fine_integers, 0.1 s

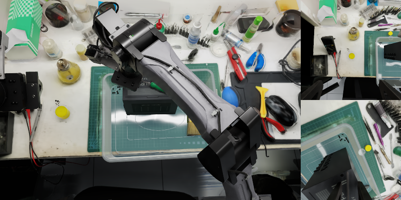R 360 56 166, 20 9 -98, 91 -39 15, 27. L 271 281 316, 47 2 -88, 1 -100 -2, 91. Camera 63 12 812, 33 -1 -94, -3 -100 0
36026,5596,16632,25695,17165,3423,2651,27135,28101,31618,-30261,-138,-7622,9079

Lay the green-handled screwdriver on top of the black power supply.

35671,5106,18651,25990,16942,3256,6838,27138,28097,31619,-30265,-154,-7625,9200
